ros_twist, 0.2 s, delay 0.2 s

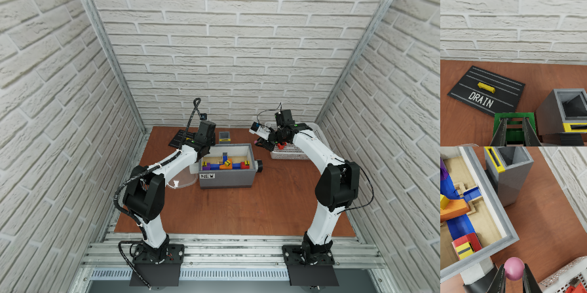R 453 -130 209, 40 51 -76, 89 -42 19, 19. L 484 138 234, 87 4 -49, 4 -100 0, 17. Camera -140 71 865, 65 -1 -76, 0 -100 2

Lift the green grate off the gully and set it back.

right_twist: {linear: {x: 0.063, y: 0.112, z: 0.013}, angular: {x: 0.30, y: 0.02, z: -0.05}}
right_gripper: {position: 0.012}
left_twist: {linear: {x: 0.000, y: 0.000, z: 0.000}, angular: {x: 0.00, y: 0.00, z: 0.00}}
left_gripper: {position: 0.003}
